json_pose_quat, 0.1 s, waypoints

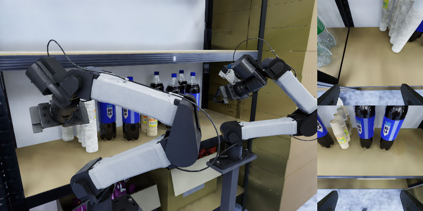R 107 -318 228, 84 -2 -54, -1 -100 2, 92. L 188 311 224, 83 -1 -55, -2 -100 -1, 92. Camera -472 413 437, 79 -55 -26, -57 -82 0
{"right": {"position": [0.107, -0.318, 0.228], "rotation": [0.010, 0.877, 0.000, 0.480], "gripper": 0.092}, "left": {"position": [0.188, 0.311, 0.224], "rotation": [0.001, 0.881, -0.008, 0.472], "gripper": 0.092}}

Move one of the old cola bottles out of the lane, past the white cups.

{"left": {"position": [0.196, 0.305, 0.214]}}
